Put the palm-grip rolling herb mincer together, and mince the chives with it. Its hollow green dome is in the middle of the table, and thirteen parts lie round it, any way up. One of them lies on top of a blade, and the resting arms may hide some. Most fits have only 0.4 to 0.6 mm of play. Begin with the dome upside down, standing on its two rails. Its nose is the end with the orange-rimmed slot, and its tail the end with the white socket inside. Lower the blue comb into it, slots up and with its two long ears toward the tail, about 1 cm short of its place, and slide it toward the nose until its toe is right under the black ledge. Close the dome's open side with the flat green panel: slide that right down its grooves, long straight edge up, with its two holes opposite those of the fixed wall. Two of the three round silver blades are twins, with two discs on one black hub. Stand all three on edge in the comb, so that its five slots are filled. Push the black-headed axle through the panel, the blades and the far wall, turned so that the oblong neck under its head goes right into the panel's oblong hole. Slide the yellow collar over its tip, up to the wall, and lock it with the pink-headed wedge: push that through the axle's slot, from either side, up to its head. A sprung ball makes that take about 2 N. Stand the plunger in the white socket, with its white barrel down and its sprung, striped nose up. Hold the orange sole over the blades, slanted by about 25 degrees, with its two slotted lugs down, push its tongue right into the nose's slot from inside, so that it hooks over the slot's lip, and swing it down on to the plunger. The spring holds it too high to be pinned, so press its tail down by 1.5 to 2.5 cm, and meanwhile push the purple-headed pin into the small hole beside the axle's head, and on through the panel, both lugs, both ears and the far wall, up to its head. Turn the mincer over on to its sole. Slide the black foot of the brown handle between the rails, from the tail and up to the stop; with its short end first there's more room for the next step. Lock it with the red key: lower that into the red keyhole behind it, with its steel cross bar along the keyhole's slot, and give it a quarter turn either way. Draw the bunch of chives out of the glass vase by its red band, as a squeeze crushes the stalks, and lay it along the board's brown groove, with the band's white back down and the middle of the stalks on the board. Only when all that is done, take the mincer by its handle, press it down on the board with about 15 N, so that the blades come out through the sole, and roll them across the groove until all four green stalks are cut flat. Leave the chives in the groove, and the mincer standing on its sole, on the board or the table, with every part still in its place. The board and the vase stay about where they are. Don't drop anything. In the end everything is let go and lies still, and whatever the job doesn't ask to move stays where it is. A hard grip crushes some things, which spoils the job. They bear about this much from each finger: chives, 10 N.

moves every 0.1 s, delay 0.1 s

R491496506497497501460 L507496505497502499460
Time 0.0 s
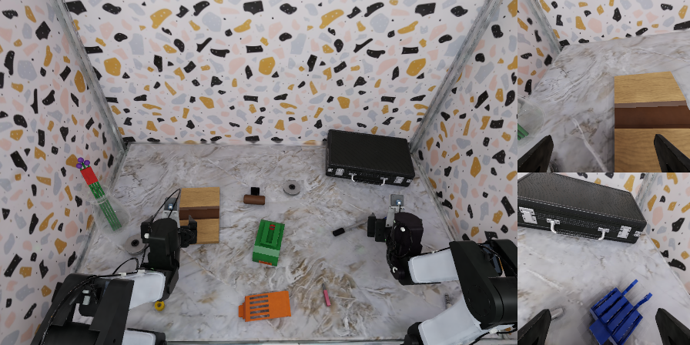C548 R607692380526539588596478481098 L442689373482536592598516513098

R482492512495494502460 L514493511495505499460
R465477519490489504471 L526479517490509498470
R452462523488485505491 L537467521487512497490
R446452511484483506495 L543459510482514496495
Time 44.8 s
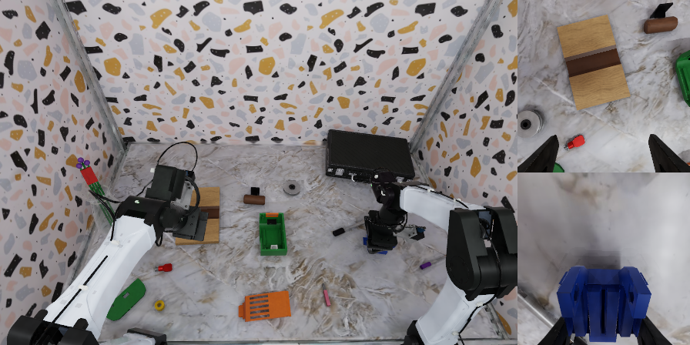C548 R592705361502600504488504401057 L459672358509586551598500482088

R500513499
R500511500
R500512500
R500513500
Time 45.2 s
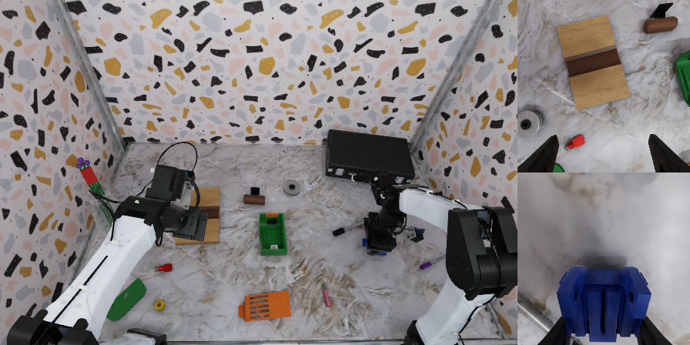C548 R592707361502600505488505401057 L459672358509586551598500482088

R500513499
R500511499
R500508499
R500507499
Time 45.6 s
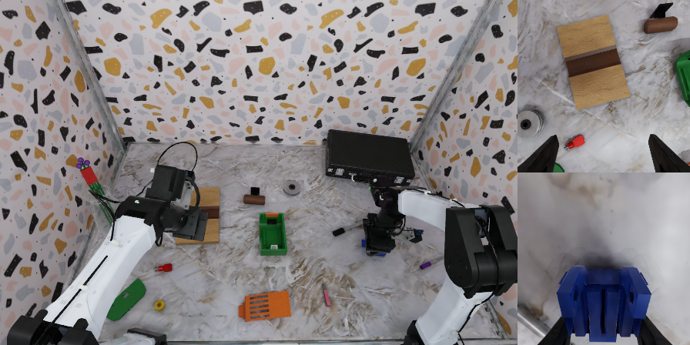C548 R592708361502600505488505401057 L459672358509586551598500482088

R500507498
R500506498
R500504498
R500504498
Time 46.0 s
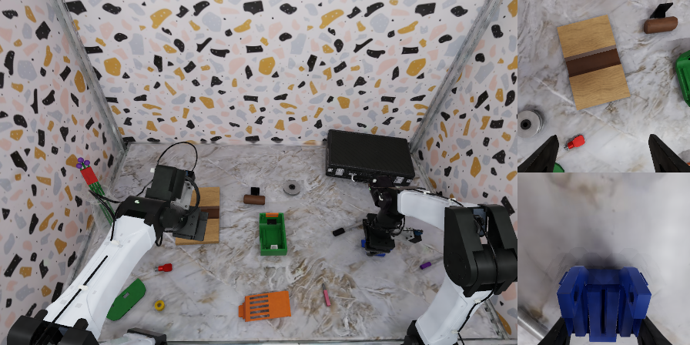C548 R592709361502600505488505401057 L459672358509586551598500482087

R500504498
R500504498
R500504498
R500504498
R500504498
R500504498
R500504498
R500504498
R500502499499500500523
R500500500500499500523
R500500500500499500521
R500497501
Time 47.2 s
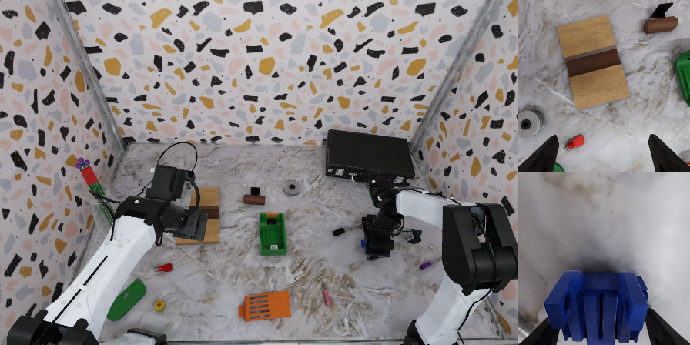C548 R592710361502600503488503401078 L459672358509586551598500482087

R500496502
R500496501
R500495501
R500496501
R500496501
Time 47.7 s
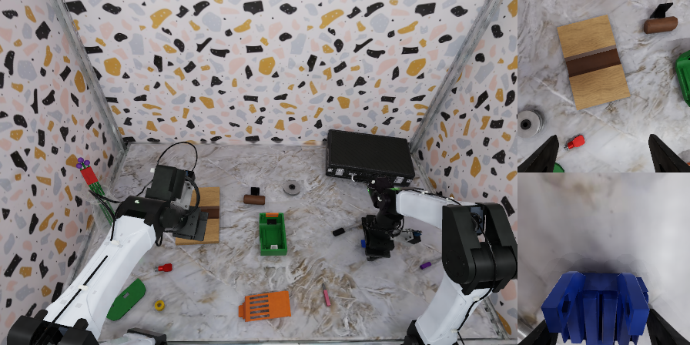C548 R592710361502600503489503401079 L459672358509586551598500482087

R500496501
R500496501
R500496501
R500497501
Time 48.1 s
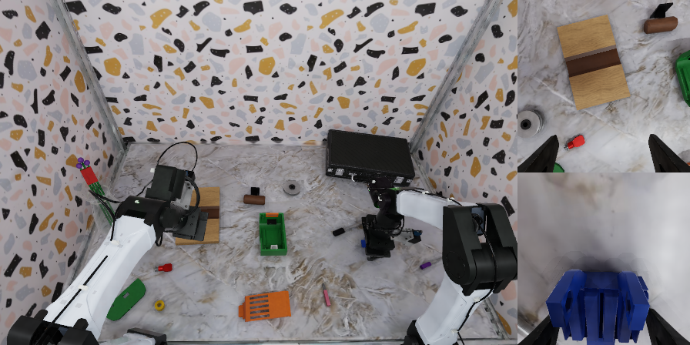C548 R592710361502600504489504401079 L459672358509586551598500482087

hold
hold
hold
R500488498499501500500
R500477497
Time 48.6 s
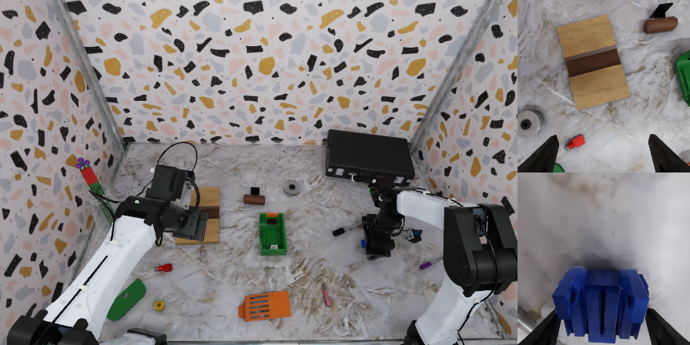C548 R592709361502600504489505401079 L459672358509586551598500482087

R499461497499501500500
R499450499499500499500
R503455498498486499500
R506465494496473498500
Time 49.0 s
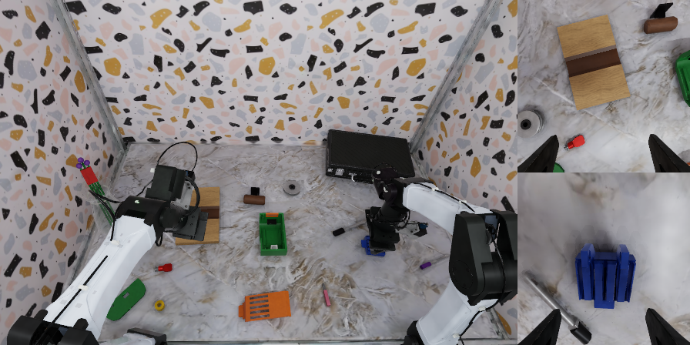C548 R592698362502600506490506401079 L459672358509586551598500482087

R509479491494460497500
R509486493495452497500
R510487497496447498500
R509486500498445498500
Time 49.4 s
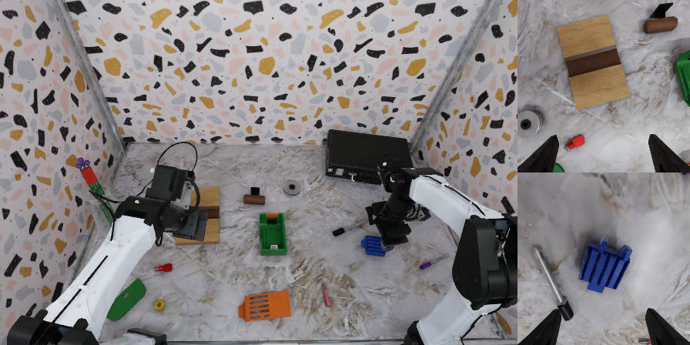C548 R593692360502600503526502404079 L459672358509586551598500482087

R508485502499443499500
R508486502499443499500
R508487502499442499500
R507487503500442500500
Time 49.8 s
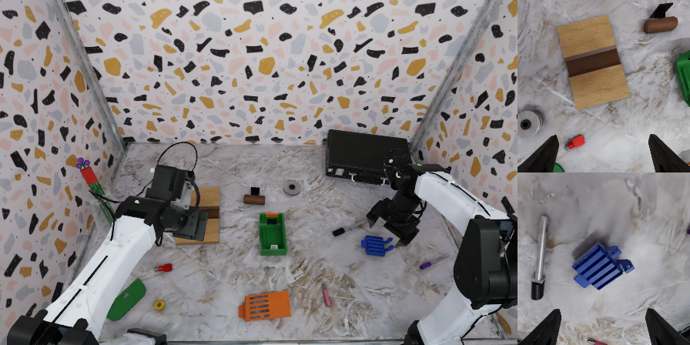C548 R596689360502600501572499431079 L459672358509586551598500482087

R507489503500442500500
R507490503500442500500
R507491504501442501500
R507492504501442501500
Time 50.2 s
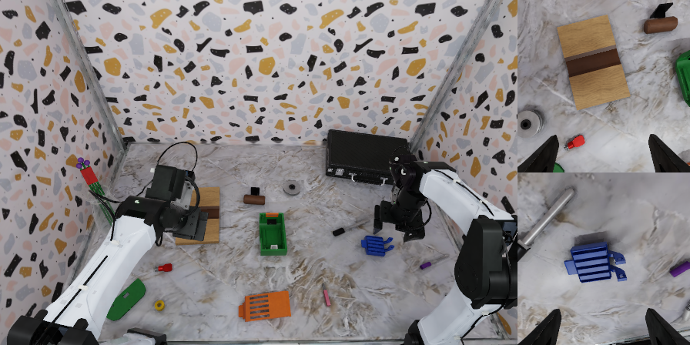C548 R599687359502600500598498479079 L459672358509586551598500482087

R507493505501442501500
R506494505501442501500
R505496505501442502500
R506498504501442502500
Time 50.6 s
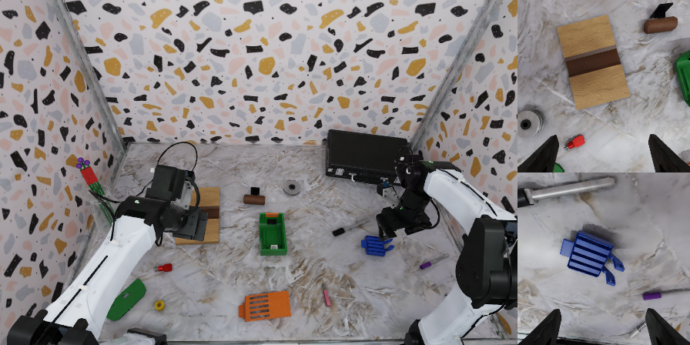C548 R601687359502600499592499540079 L459672358509586551598500482087

R506499504501442502500
R506501504501442502500
R505502503501442502500
R505504503501443502500
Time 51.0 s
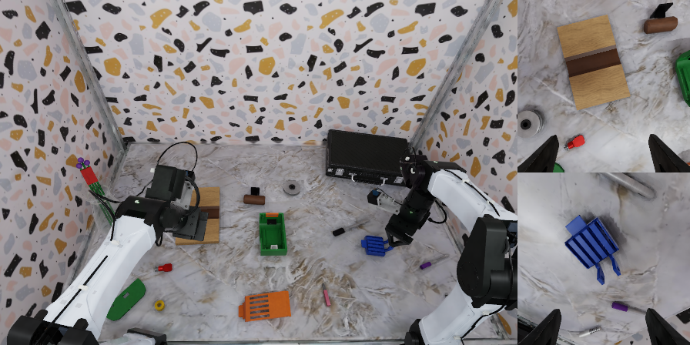C548 R604687359502600499562500578079 L459672358509586551598500482087

R503504502501452502500
R502505501500461502500
R500503502500475502500
R499502502500485502500
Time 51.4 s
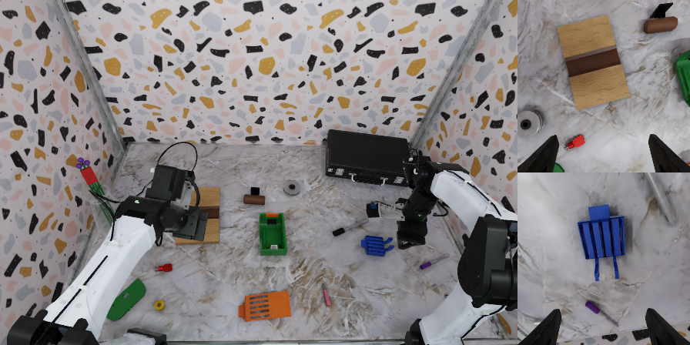C548 R605688359502600499522501598079 L459672358509586551598500482087

R499502502500493502500
R499502502500497502500
R498502502
R498502502
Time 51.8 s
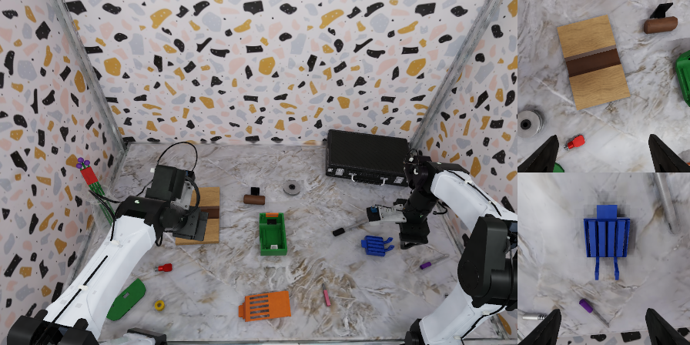C548 R605688359502600499513501599079 L459672358509586551598500482087

R498502501
R498502501
R498502501
R497502501
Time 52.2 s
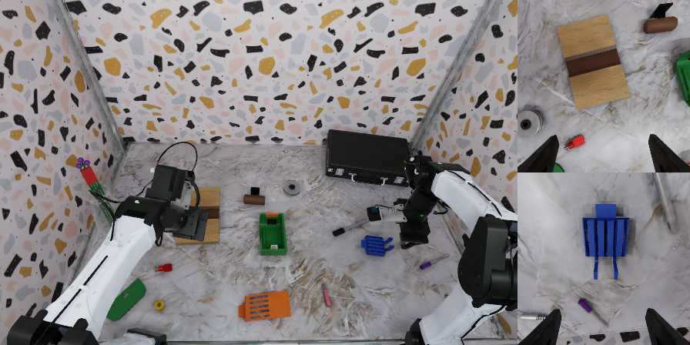C548 R605688360502600500513500599079 L459672358509586551598500482087

R498502500
R498502500
R499502500
hold
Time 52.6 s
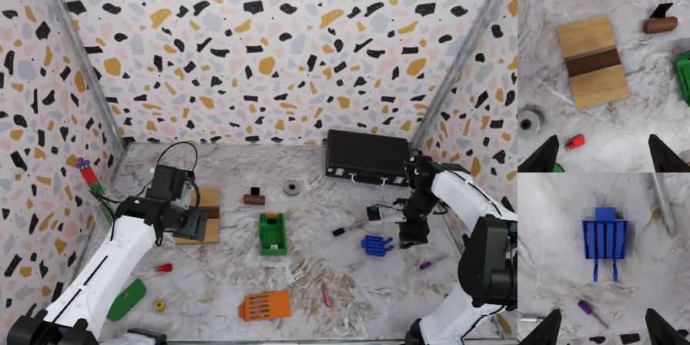C548 R605688360500600500513500599079 L459672358509586551598500482087

hold
hold
hold
hold
R497507501501500500473
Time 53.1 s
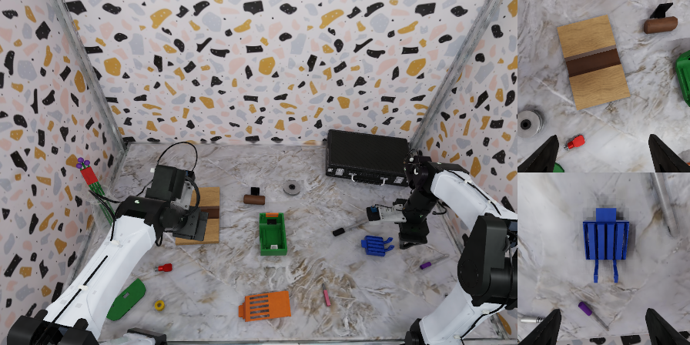C548 R605688360500600499513501599079 L459672358509586551598500482087

R495514502502499501473
R493522502502499501486
R494523502
R494518504
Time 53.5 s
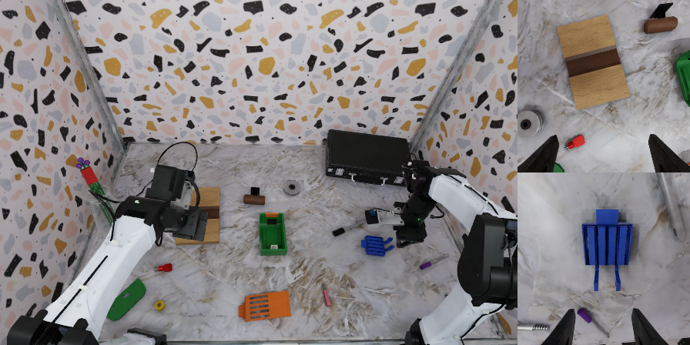C548 R604693359500600500513500599053 L459672358509586551598500482087

R495515505
R496513505
R497513503
R497512501
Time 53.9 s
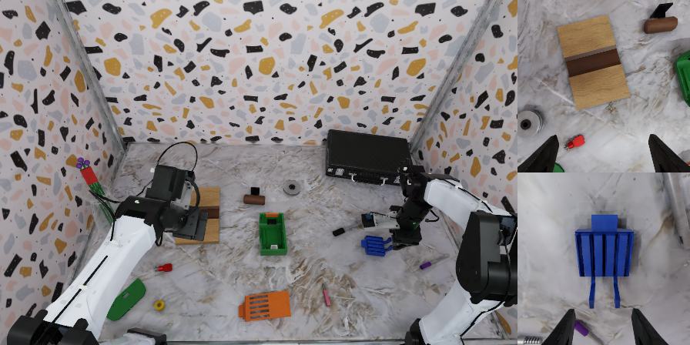C548 R604697360499600501512499599053 L459672358509586551598500482087

R497509500
R497508500
R497509500
R497511500
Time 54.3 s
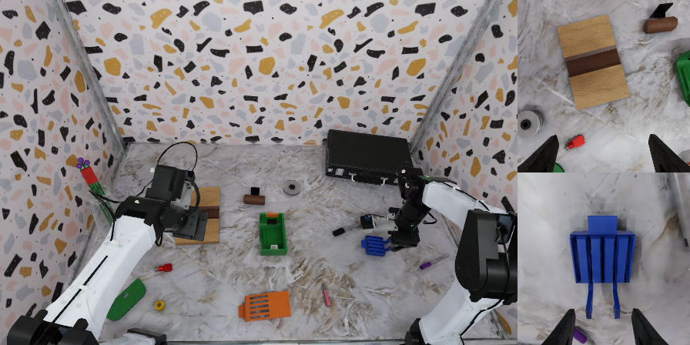C548 R604700361499600502512498599053 L459672358509586551598500482087

R497508499
R497505499
R497502499
R496502499
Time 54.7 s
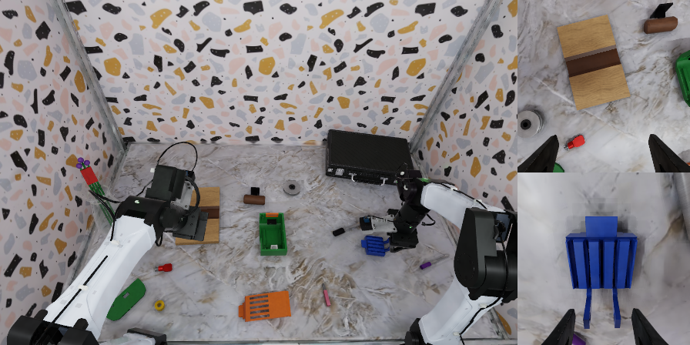C548 R604702361499600502512498599053 L459672358509586551598500482087

R496502498
R496502498
R498502498
hold
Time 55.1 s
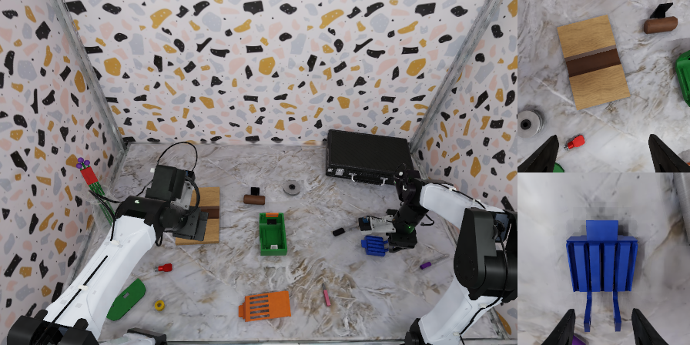C548 R603702361499600501512499599053 L459672358509586551598500482087

hold
hold
R500500499501500500460
R500500499501500500460
